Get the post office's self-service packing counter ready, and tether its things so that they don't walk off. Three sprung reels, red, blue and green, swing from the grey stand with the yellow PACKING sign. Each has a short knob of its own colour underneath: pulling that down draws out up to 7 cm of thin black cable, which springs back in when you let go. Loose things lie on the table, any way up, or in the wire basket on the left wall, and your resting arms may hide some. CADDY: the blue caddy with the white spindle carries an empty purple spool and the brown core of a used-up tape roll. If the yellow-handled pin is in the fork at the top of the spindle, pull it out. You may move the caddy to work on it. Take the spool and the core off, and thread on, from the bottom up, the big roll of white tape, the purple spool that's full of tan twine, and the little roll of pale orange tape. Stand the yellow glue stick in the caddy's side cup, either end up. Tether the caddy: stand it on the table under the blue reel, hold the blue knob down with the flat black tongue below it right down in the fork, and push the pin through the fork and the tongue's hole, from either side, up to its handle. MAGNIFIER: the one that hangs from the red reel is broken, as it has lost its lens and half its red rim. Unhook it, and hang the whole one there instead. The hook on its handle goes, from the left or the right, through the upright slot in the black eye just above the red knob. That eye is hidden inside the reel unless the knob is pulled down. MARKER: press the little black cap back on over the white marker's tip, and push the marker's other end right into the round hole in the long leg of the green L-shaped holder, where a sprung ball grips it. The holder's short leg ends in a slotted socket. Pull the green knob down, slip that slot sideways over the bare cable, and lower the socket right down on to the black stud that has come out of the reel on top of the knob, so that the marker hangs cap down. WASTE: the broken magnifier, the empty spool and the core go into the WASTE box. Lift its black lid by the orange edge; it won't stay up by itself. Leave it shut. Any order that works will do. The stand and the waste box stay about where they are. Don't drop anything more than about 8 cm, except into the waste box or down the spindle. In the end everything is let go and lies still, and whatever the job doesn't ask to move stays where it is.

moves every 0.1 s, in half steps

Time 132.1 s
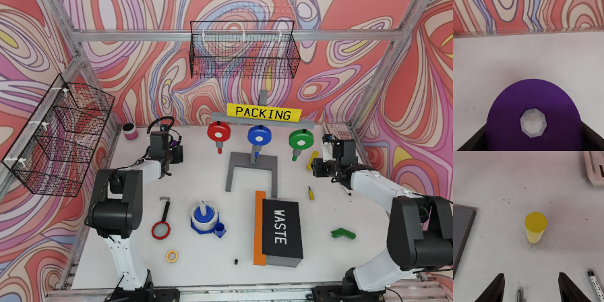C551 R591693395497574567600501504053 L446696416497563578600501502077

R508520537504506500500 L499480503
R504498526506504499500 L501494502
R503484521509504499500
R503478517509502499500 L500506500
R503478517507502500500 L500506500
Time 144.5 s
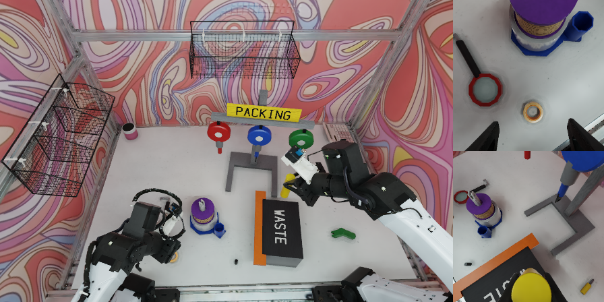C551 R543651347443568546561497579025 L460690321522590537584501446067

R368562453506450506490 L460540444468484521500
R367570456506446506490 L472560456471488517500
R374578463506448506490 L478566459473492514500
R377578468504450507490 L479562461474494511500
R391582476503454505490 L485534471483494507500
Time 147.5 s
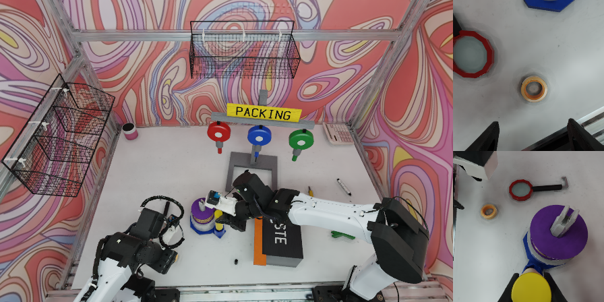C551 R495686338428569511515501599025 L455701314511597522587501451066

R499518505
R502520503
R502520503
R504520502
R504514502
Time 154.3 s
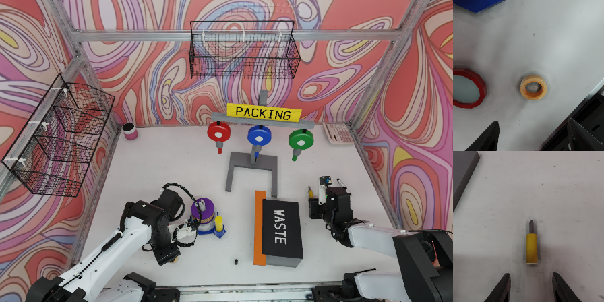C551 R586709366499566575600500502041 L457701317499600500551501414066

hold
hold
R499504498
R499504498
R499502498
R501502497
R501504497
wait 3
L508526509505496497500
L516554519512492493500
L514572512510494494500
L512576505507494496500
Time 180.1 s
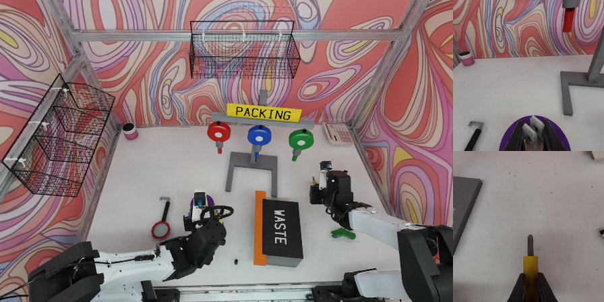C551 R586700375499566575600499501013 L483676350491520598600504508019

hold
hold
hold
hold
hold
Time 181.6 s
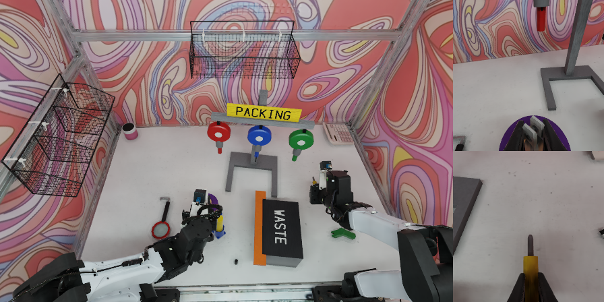C551 R586700375499566575600499501013 L488676352515524596599503484019

L590436526501566497490
L594430533502564496490
L596432536504560495490
L594438537506558494490
L589442533509554492490
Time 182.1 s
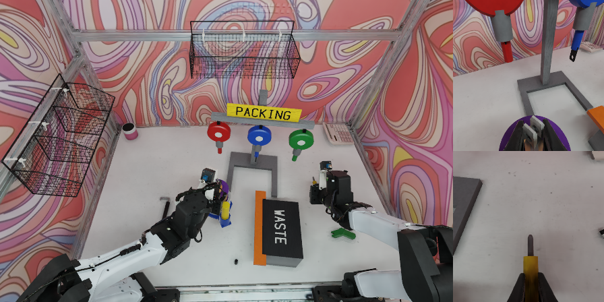C551 R586700375499566575600499501013 L496667360536526590593501463019

L586438531514550489490
L581440527516548488490
L578438526517544485490
L574436526520542483490
L574434526522540482490
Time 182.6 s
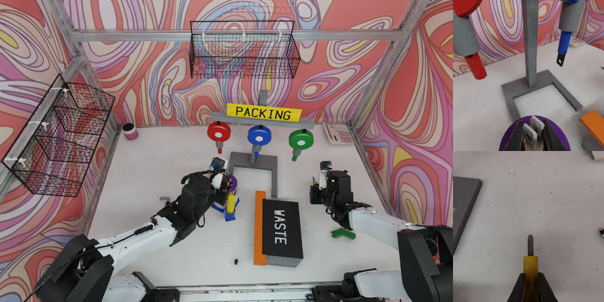C551 R586700375499566575600499501013 L504669368550531581585500448019

L571434526524540481490
L571434526526538480490
L568436525526538480490
L567438523526538480490
L564440522527536482490
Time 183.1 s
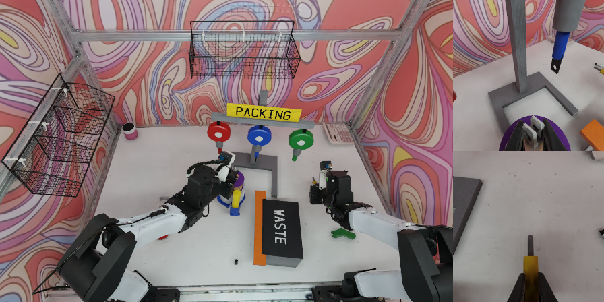C551 R586700375499566575600499501013 L511672374558532575579498439019

L563440521527536482490
L562444519527536482490
L561448520526536480490
L560452518526536480490
L559454517527534482490
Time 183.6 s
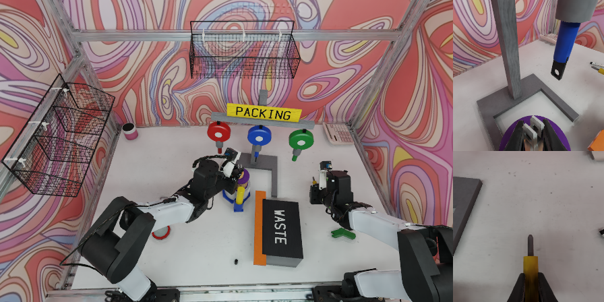C551 R586700375499566575600499501013 L516677380564532570574497433019

L558456515527534482490
L558456515527534482490
L556458516526534480490
L553462515526534480490
L548470511523532484490
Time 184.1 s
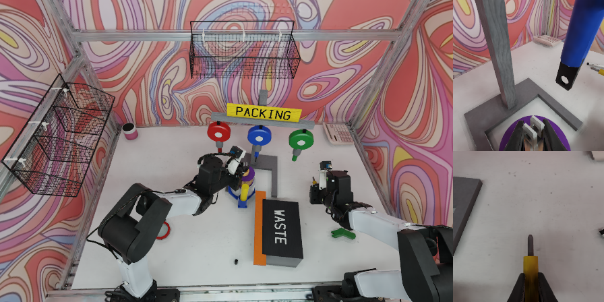C551 R586700375499566575600499501013 L521680385570529565569497428019

L545480509520530486490
L536484502516526488490
L530486496513524490490
L524486490511522491490
L522486487509522492490
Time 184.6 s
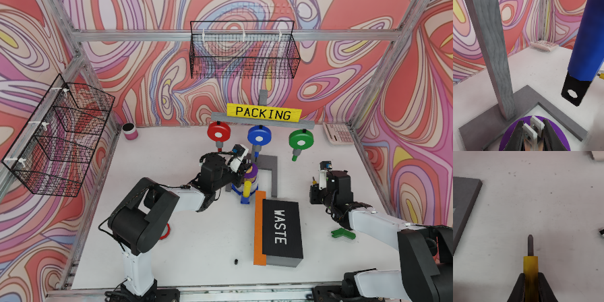C551 R586700375499566575600499501013 L524680388573525564566498425019

L525500479508522493490
L528514469509522495490
L527516470509522495490
L524512474510520494490
L521510476509520492490
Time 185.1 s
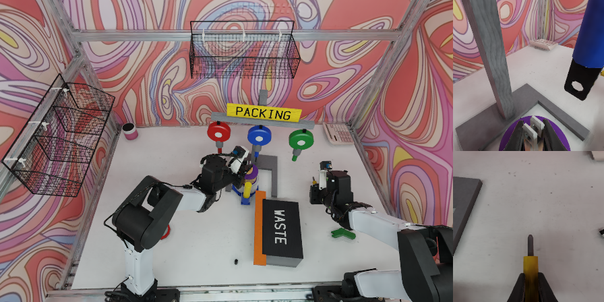C551 R586700375499566575600499501013 L525683389573524564566498425019

L520520474507518496490
L519518473505520497490
L518518471503520498490
L517518469503518498490
L517518469503520498490
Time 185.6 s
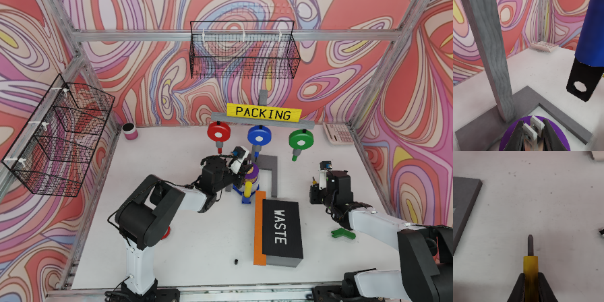C551 R586700375499566575600499501013 L525683389574522564566499425019

L517518469502518499490
L517516469502520499490
L517516469499518498490
L516514472499516498490
L514514476497514499490
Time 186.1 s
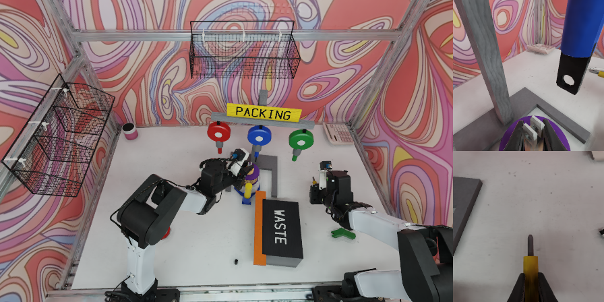C551 R586700375499566575600499501013 L526684388576519562563501423019

L511514479496512500490
L510512485494510501490
L506512490495506503490
L503512494495502503490
L499512498
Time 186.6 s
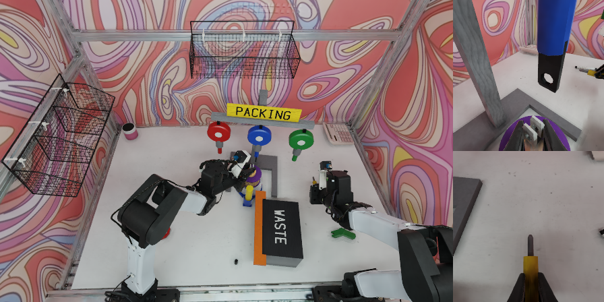C551 R586700375499566575600499501013 L527684385579519558559500419019

L497512499495498503490
L497512499
L497510499
L497512499
L497512499
L497510499
L497510499
L497510499
L497510499
L497510499
L498510501
L497510499
L497510499
R487492494507482489490 L497510499497500502522
R475484489516464476490 L497510499497500502522
R464470486526450466490 L479494489497502499519
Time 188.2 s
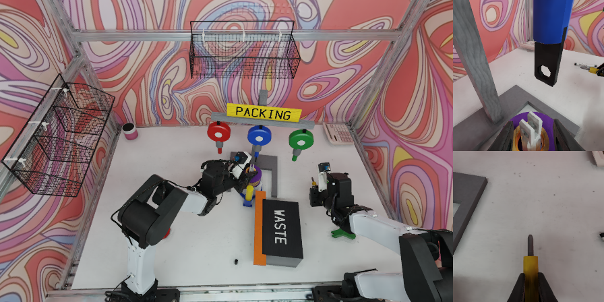C551 R585700374497564577599494509013 L527686385579522558559499419039

R455456491531442463490 L460468484506504494500
R446446499535440461490 L447454478509502492500
R442442504538438459490 L443446482513500490500
R435440513540438458490 L450432486517496481500
R435436520540438458490 L454420485521494473500
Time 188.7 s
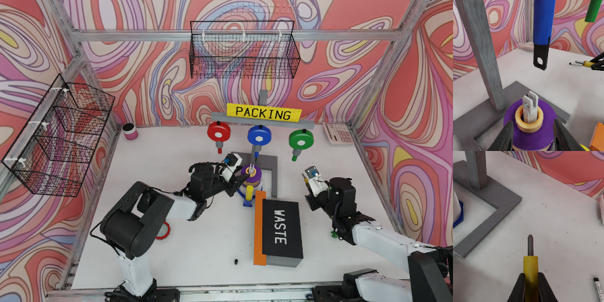C551 R576691373481549585586467539013 L519681379580520557559497419039

R433440524540436458490 L470402481528492465500
R431444525540436458490 L481384476537492460500
R428448528542436457490 L489390477535492461500
R426454528542436457490 L489404477531490466500
R426462525540436458490 L507418500526492473500
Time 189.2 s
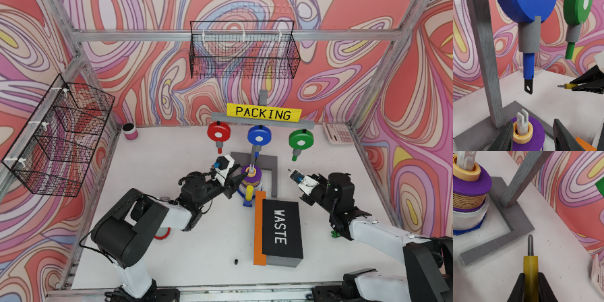C551 R565685377460540583557440556014 L517670373580500560560496420039

R430468523540436458490 L521426525525494479500
R432478519538438459490 L523448531520494486500
R436488517535440461490 L516474528515494494500
R445494516531448466490 L503496517511494498500
R454498516527456470490 L496498514509494499500
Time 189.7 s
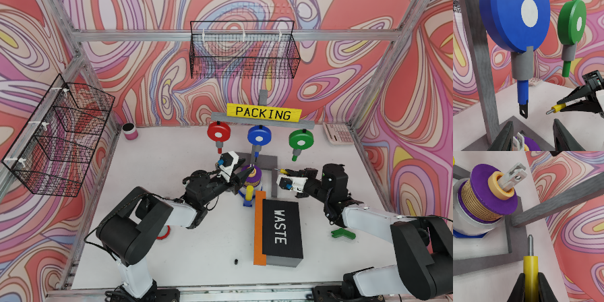C551 R555684380443537573521420557014 L521665375580494560560497420039

R455500515520466479490 L495494515510494497500
R452500512514472485490 L495490515510494497500
R450494509511480491490 L496490514510494497500
R452486505509484495490 L495488512510494497500
R466486506506490499490 L495488512510496497500
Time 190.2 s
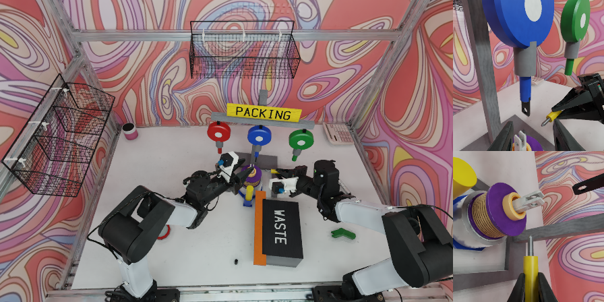C551 R547683381435536567507415553013 L521665376579493561561497421039

R483490510504496500490 L496484509510496497500
R494496513 L497486506508498498500
R497498511 L499490503
R497500511
R497500511
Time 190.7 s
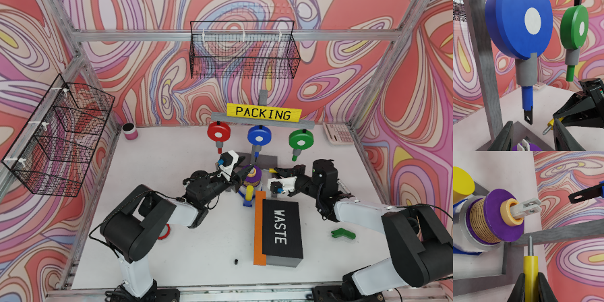C551 R546683381435535567507415552014 L521663376578489561562500421039

R496500509
R497498506 L500504500
L500504500
L500504500
L500504500
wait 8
L508504514
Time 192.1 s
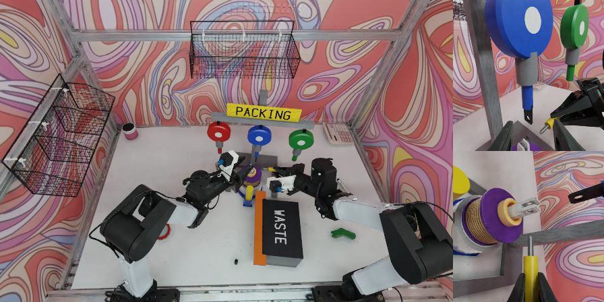C551 R545683382435535567506414551014 L521663377578490561562500421039

L518504527497498502500
L528500535
L531496533
L530496527
L531498521500500500500
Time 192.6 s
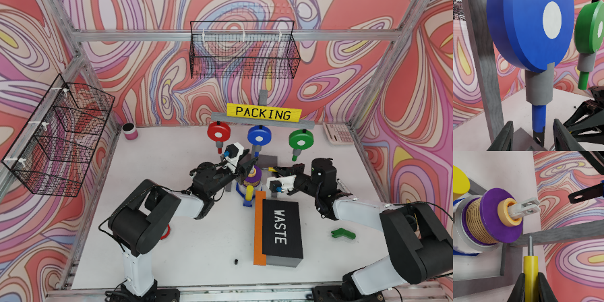C551 R545683382435535567506414551014 L526662383578490562562500422039

L526500513
L521502508
L513500502
L509498499
L506500499
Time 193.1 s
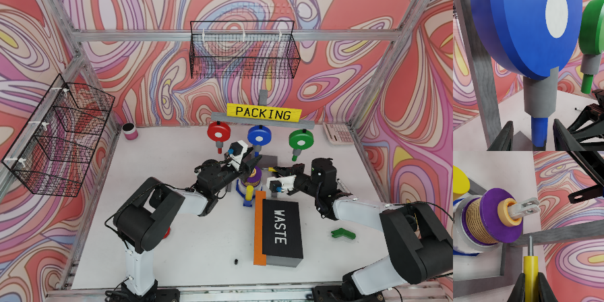C551 R545683382435535567506414551014 L528662385578490562562499422039

L505500497
L505498497
L505498497
hold
hold
L500500500500500500468
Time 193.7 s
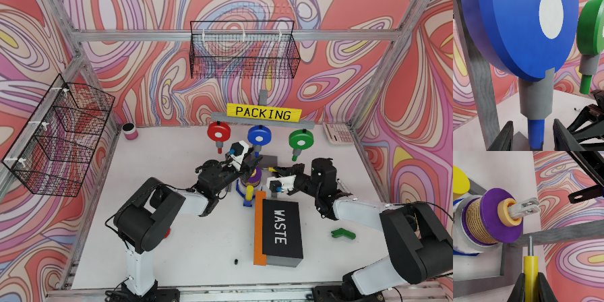C551 R545683382435535567506414551014 L529662385578490562562499422031

L500500500500502500468
L500500500500502500484
L498500501500500500494
L499500503500500500494
L499500503500500500494
L489508504505500501490
L476514507510500501490
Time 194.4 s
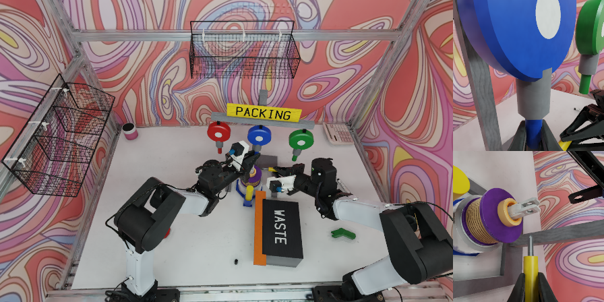C551 R545683382435535567506414551014 L529662385578490561562501421013

L481530507509500504490
L482546508504498507490
L485546506499498505490
L486544504494498506490
L488536503494498506490
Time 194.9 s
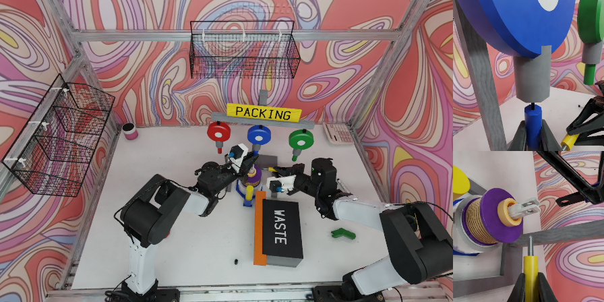C551 R545683382435535567506414551014 L529665386579488561562505421013

L488534500494498506490
L488532500494498506490
L488532500494498506490
L488532500494498506490
L488532500494498506490
L488532500493498504490
L492528498493498504490
L493520500494500501490
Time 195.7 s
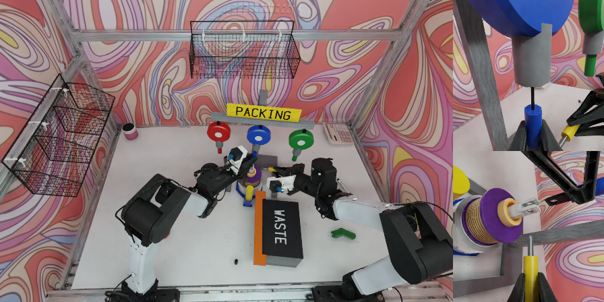C551 R545683382435535567506414551014 L528668386579491561561505421013

L497510502
L497504502
L498502501
hold
L503504498
L506504494494500497490
L508504493494500497490
L508504493494500497490
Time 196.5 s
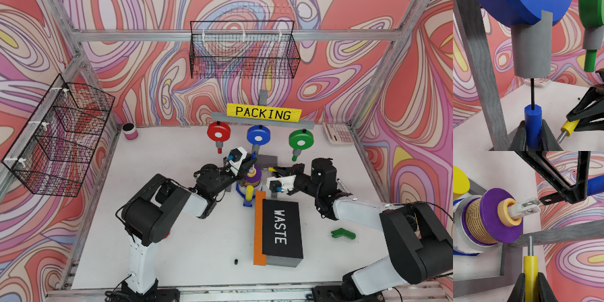C551 R545683382435535567506414551014 L527670385579492561561505421014

L509500495495500496490
L509500495
L507500496
L507500496
L507500496
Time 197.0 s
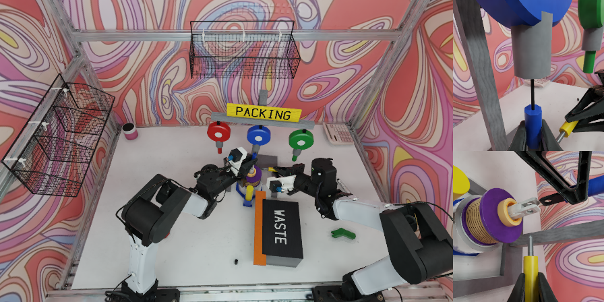C551 R545683382435535567506414551014 L528669385579491561561504421014

L505502497
L503502498
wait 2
L500504500
L500504500
L500504500
hold
L497504502499500503490
L493504504500500504490
L491504505
L492504507
L492504507
L492504507
L492504507
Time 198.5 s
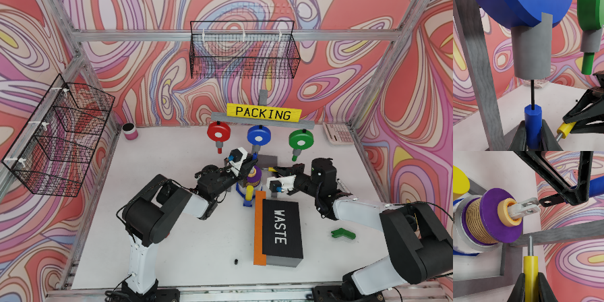C551 R545683382435535567506414551014 L528669385579491561561503421014

L492504507
L493502504
L497502502
hold
hold
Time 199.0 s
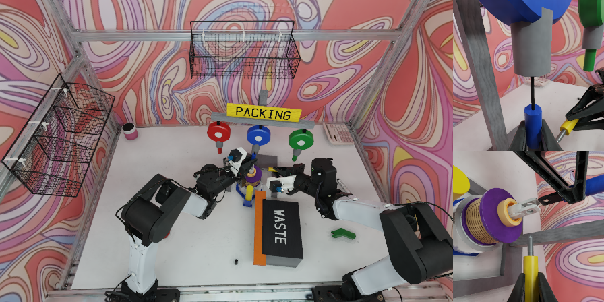C551 R545683382435535567506414551014 L527670385579492561561505421013

hold
L502498499
L507496496496500498490
L507496496
L509496495
L509496495
L507496496
L507496496
L507496496
L507496496
L505498497
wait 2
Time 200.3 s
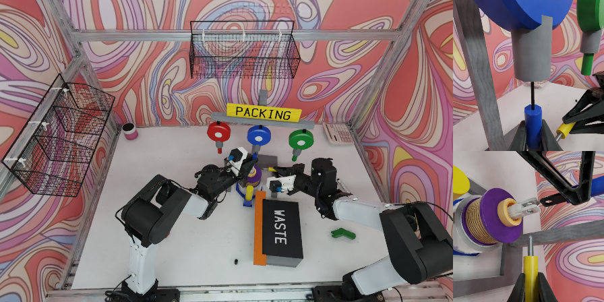C551 R545683382435535567506414551014 L528669385579491561561502421013

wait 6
L496504505
L492506507502498503490
L492506507
L491506508
L492506507
L492506507
L492506507
L492504507
L494504506
L496504505
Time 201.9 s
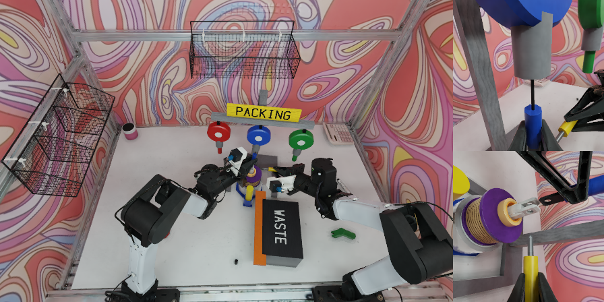C551 R545683382435535567506414551014 L528669385579492561561504421013

L495502503
L497502502
hold
R489498502499494503490 L502504499
R478496502500490504490 L504506495496500498490
R472498507500488504490 L504506495
